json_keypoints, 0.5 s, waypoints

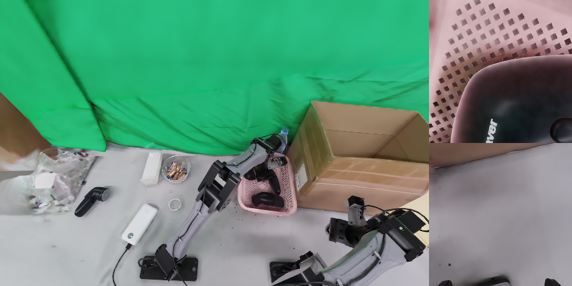R 108 -337 152, 32 -7 -94, -28 -96 -2, 67. L 388 -135 30, 10 -20 -97, -97 -24 -5, 68. Camera -66 78 817, 63 1 -78, 4 -100 1
{"right": {"points": [69.4, -328.2, 265.1, 119.9, -295.1, 152.6, 95.8, -379.0, 151.0]}, "left": {"points": [375.5, -111.2, 147.3, 345.1, -145.9, 28.2, 430.1, -125.0, 32.7]}}

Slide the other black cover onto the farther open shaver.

{"right": {"points": [69.4, -328.2, 265.1, 120.0, -295.0, 152.6, 95.8, -379.1, 151.0]}, "left": {"points": [346.9, -98.0, 224.5, 345.2, -146.8, 109.3, 403.6, -107.7, 113.4]}}
